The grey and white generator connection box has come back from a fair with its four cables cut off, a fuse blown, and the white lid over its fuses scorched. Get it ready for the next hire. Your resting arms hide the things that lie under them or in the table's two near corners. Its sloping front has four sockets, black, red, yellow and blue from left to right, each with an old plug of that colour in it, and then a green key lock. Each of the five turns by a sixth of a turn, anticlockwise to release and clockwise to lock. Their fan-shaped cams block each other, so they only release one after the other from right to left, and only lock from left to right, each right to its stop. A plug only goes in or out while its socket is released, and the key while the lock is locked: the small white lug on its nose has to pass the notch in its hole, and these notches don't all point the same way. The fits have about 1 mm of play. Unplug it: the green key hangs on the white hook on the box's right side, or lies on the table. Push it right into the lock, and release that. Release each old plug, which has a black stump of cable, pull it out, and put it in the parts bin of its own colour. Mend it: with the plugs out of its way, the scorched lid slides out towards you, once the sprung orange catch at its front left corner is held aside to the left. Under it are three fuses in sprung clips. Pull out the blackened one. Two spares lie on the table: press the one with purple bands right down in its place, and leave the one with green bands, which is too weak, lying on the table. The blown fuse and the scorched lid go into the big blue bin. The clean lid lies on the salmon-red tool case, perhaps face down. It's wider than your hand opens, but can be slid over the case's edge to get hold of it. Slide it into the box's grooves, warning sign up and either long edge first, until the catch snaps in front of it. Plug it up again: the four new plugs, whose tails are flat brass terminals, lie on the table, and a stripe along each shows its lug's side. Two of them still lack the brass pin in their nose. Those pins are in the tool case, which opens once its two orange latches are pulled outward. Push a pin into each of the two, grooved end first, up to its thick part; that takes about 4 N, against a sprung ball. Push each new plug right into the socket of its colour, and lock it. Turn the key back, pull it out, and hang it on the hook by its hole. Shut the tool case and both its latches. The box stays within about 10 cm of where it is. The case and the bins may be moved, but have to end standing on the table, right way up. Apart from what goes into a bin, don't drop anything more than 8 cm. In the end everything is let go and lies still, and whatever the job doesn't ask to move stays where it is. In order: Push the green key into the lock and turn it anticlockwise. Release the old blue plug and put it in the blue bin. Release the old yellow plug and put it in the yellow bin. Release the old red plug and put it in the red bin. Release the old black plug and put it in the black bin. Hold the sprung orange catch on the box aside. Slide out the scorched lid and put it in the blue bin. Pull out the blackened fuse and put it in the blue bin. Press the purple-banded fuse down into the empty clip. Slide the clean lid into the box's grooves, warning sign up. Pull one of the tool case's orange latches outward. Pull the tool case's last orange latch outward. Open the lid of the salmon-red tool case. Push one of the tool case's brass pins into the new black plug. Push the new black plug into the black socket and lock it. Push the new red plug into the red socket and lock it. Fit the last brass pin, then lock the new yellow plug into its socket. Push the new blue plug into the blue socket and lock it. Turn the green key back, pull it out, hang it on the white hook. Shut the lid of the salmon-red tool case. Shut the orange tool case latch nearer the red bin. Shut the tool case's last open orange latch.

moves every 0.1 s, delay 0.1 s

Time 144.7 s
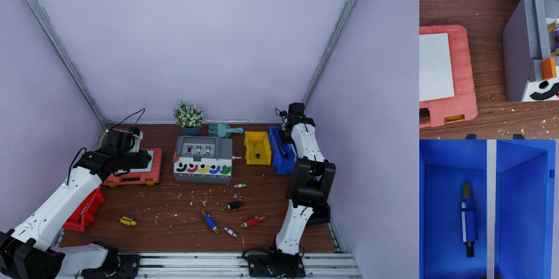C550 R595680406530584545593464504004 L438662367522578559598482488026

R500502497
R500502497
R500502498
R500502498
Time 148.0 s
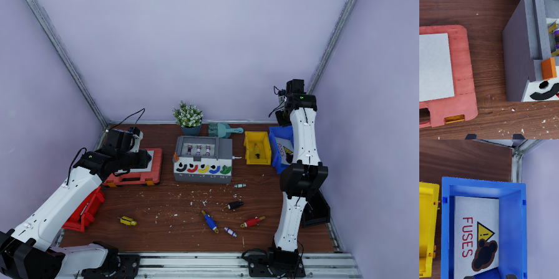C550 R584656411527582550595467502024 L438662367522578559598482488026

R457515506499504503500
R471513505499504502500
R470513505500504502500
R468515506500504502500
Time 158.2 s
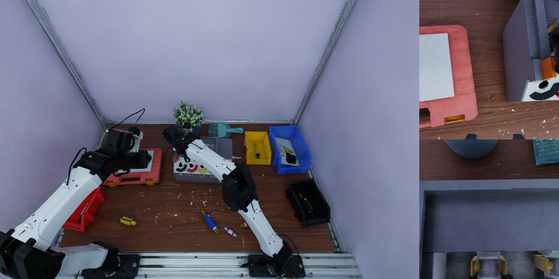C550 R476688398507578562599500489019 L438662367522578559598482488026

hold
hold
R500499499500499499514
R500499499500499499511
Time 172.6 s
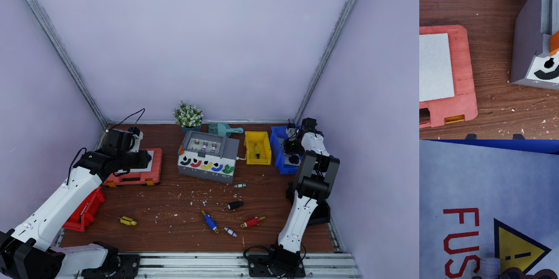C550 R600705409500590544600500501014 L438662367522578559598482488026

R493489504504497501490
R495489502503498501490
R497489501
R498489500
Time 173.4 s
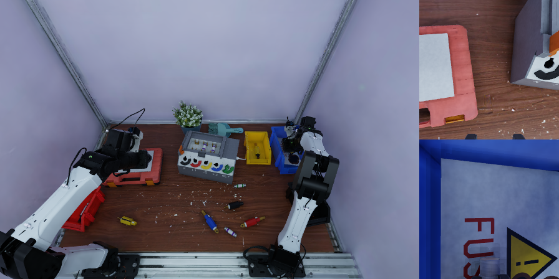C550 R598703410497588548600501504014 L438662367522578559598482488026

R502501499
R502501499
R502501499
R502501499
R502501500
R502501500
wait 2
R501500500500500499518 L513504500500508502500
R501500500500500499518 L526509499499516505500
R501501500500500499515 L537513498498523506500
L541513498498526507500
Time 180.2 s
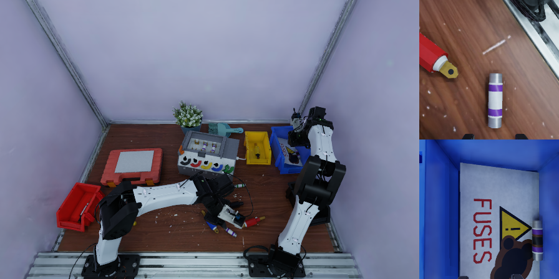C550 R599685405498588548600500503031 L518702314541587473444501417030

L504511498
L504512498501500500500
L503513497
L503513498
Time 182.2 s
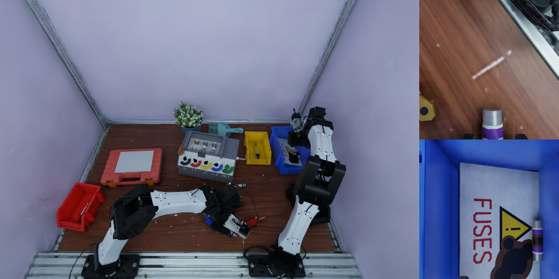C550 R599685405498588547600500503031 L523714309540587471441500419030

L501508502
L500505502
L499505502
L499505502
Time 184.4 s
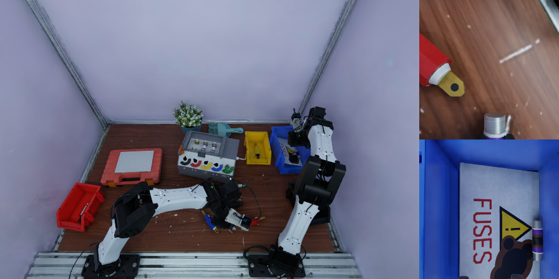C550 R599685405498588547600500503031 L522711316539589477453498412014

L488444544502472502490
L487443543502472502490
L484443542502471501490
L481444541502471501490
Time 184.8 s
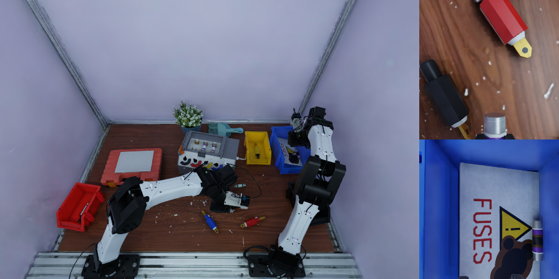C550 R599685405498588547600500503031 L520702330539591489477498403014

L477445539502471500490
L475445537502471499490
L474447537503471498490
L475448538503470498490
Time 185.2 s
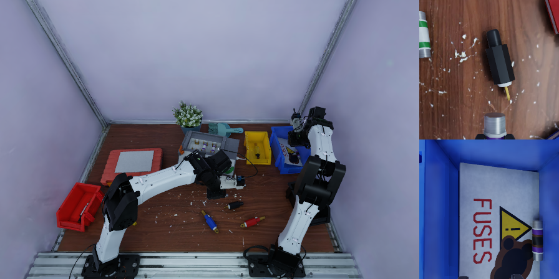C550 R599685405498588547600500503031 L514693342537593499503498400014

L477451540504470498490
L478454541504470497490
L477460542504470498490
L477465542503470498490
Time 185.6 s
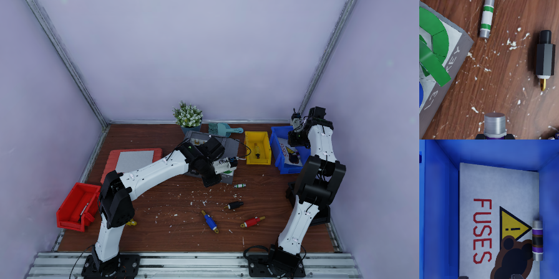C550 R599685405498588547600500503031 L508685354535593511530500405014

L479470544503470498490
L480479545503471499490
L480489545502471500490
L479493545501470500490
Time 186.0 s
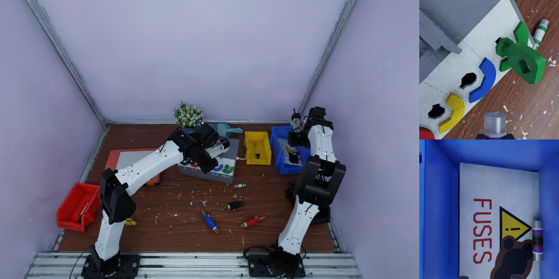C550 R599685405498588547600500503031 L503677368533591523554502416014

L477492545502470499490
L475490546503470498490
L472489544504470498490
L472489544505470497490
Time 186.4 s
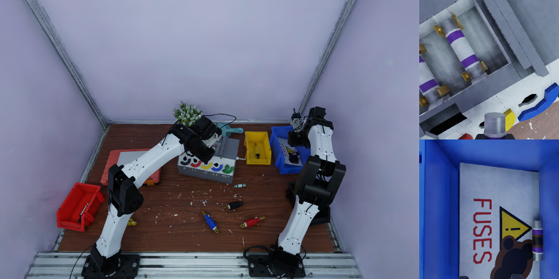C550 R599685405498588547600500503031 L498678382526591531574502433014

L479490530504477498490
L480491527504479498490
L481490525504481498490
L481489527505481497490
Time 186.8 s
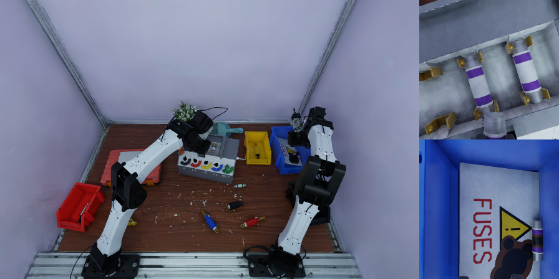C550 R599685405498588547600500503031 L492679391519590538587502450014

L483489522504485498490
L483490519504486498490
L486489516504488498490
L487490515504488499490
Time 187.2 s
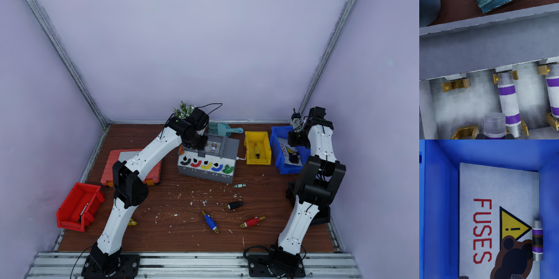C550 R599685405498588547600500503031 L489679397516590541592502461014

L487490516504489499490
L488490515504489499490
L487490513504490499490
L487489513504490499490
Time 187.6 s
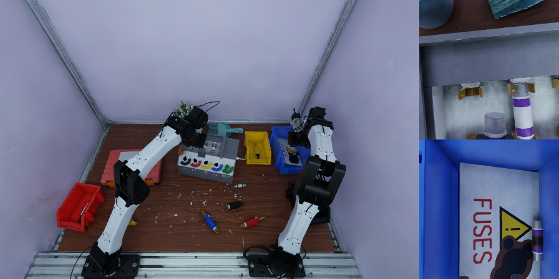C550 R599685405498588547600500503031 L487679400513589543595501468014

L488489513504491499490
L490489512504492499490
L491490509503494499490
L492490506503495500490
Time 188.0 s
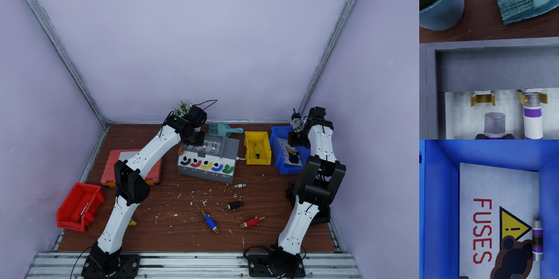C550 R599685405498588547600500503031 L485679402512589545596501473014

L493490505503496500490
L494489505503496500490
L494489505503496500490
L495490505503496500490
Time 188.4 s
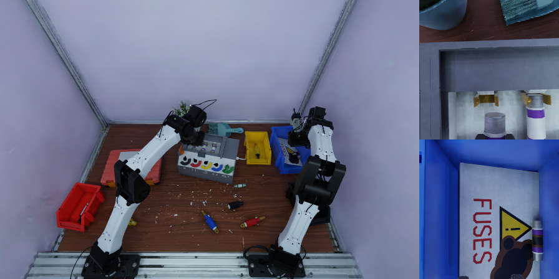C550 R599685405498588547600500503031 L485678402511588545597501474014

L496495504502497500490
L497499501
hold
hold
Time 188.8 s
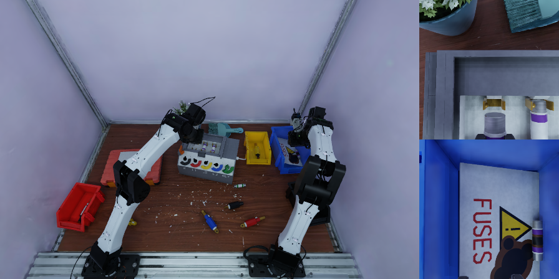C550 R599685405498588547600500503031 L483676404510587548597501477014

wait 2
L501506500
L501511501499501499490
L501514503
L503509505502501497490
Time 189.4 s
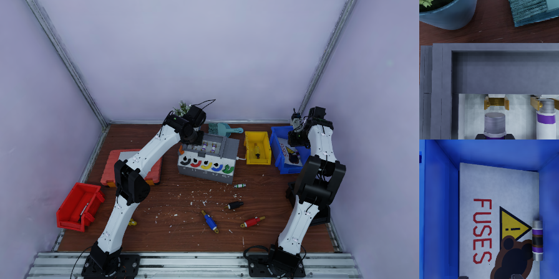C550 R599685405498588547600500503031 L483681403508589545597503477014

L504497506504501495490
L504495505503502496490
L504493502502502496490
L502493500501502497490
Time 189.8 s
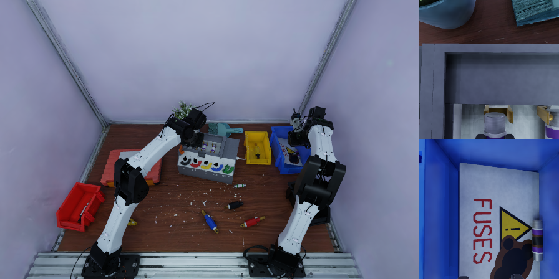C550 R599685405498588547600500503031 L483684404509588546597502478014

L502494500501502497490
L502494499501501498490
L501496498
L500498498
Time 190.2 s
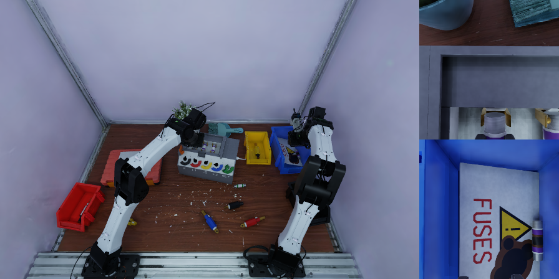C550 R599685405498588547600500503031 L484684405510588546597501477014

L500500498
L499500498
L499499498
L500497498
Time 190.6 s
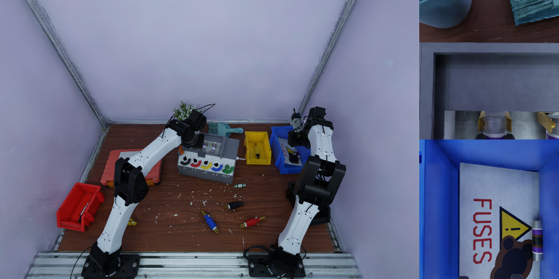C550 R599685405498588547600500503031 L484687405510588546597501477014

L500494499502501498490
L500496499
L499500497500501499490
L498505495498501500490
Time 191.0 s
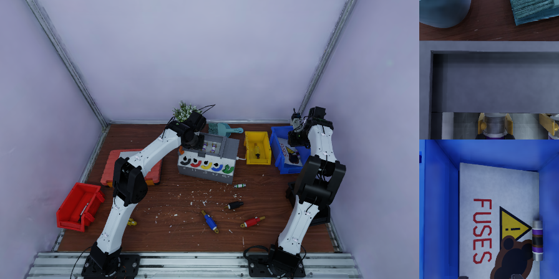C550 R599685405498588547600500503031 L484688405510588547597501477014

L497509493496501501490
L496513491495502502490
L495518489493502503490
L494522487492502503490
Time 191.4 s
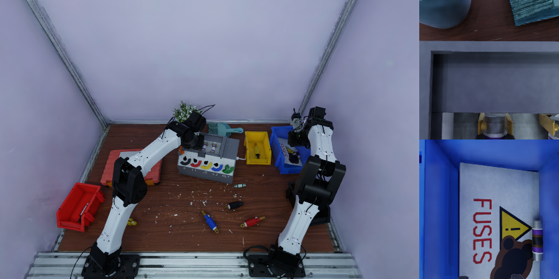C550 R599685405498588547600500503031 L484688405510588547597501477014

L493526485490502504490
L493530483489502505490
L492535481488502505490
L491539479486502506490
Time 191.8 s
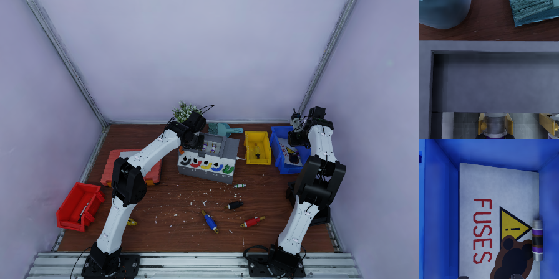C550 R599685405498588547600500503031 L484688405511587547597500477014

L490543478485502507490
L489546477484502508490
L489548476483502508490
L488550474482502508490
L488553473481502509490
L487556472481502509490
L487556472480502509490
L487556472481502509490
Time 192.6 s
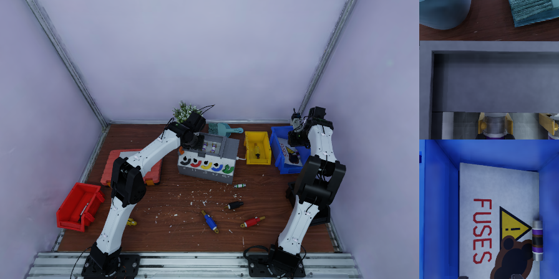C550 R599685405498588547600500503031 L484687405511587548597500477014

L487556473481502509490
L487556473481502509490
L487556473481502509490
L487556473481502510490
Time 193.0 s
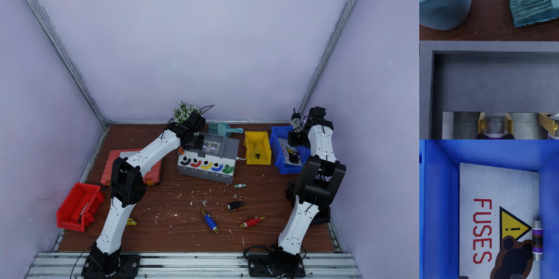C550 R599685405498588547600500503031 L484687405511587548597500477014

L487556473481502510490
L487556473480502510490
L488556473480502509490
L490548475482502509490
L492541477484502508490
L493535479486502507490
L494528482488502506490
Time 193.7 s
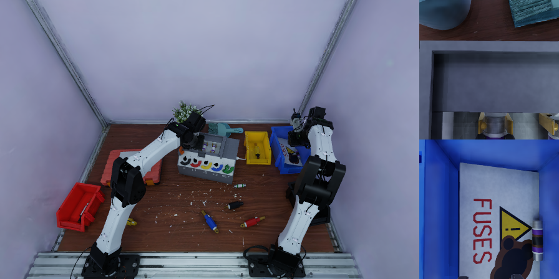C550 R599685405498588547600500503031 L484688405511587548597500477014

L496521485490502505490
L497514487492502504490
L498508490493502504490
L499501492495502503490
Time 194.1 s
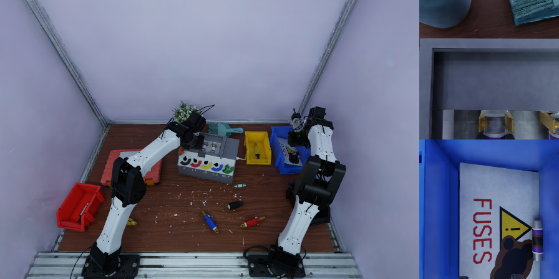C550 R599685405498588547600500503031 L483688404511588547597500477014

L500495495498502502490
L502488497500502500490
L502488497
L502489497
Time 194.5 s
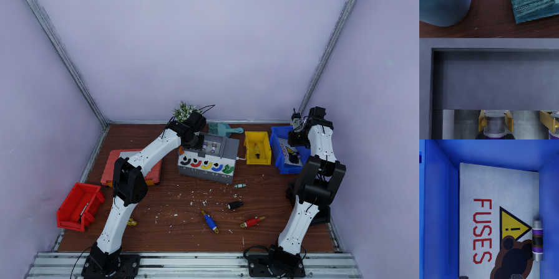C550 R599685405498588547600500503031 L484687404510588546597501477014

L501489497
L501490497
L501491497
L501492497
L501493497
L501495497
L501495497
L501495497
L501495497
L501495497
L501495497
L501495497
L501495498
L500495498
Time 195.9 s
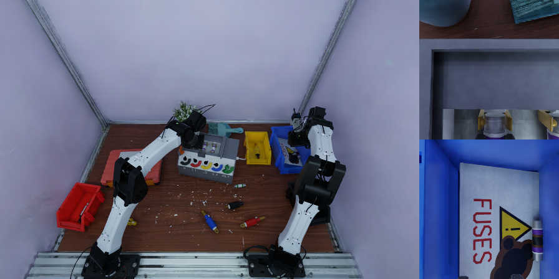C550 R599685405498588547600500503031 L484687404510588546597501477014

L500495498
L500495498
L500495498
L500495498
L500495498
L499496499
L496495499500499501490
L493496500
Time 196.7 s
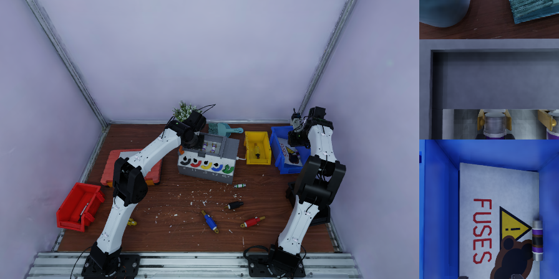C550 R599685405498588547600500503031 L484687404510588546597501476014

L494496500
L495498499
L497502499
L499507499499500501490
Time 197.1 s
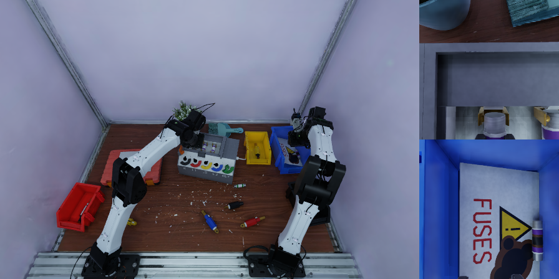C550 R599685405498588547600500503031 L484684404511588547597501476014

L500515501
L502522503
L502525503
L502528503
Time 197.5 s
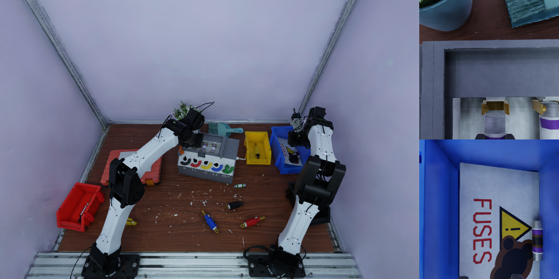C550 R599685405498588547600500503031 L483683403512587548597500475014

L502529503
L502529502497499501490
L501530501497499501490
L501529500496499501490
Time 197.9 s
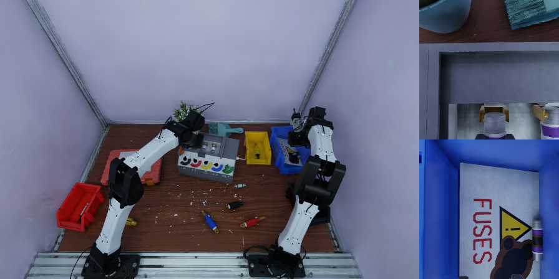C550 R599685405498588547600500503031 L484684404513586549597500475014

L500527500496499502490
L500528500495499503490
L500528500495499503490
L499528500495499503490
L499527500495499502490
L500527500495499502490
L500526500495499502490
